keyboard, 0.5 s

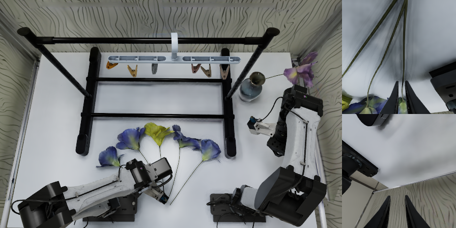R 344 823 164, 17 94 -31, 62 14 77, 31. L -131 954 82, -14 99 9, -60 -1 -80, 15. Camera 974, -1 94 33, 100 2 0

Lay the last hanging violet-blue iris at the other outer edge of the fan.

L> a18 r67 s5 k2 q5 j3 z8
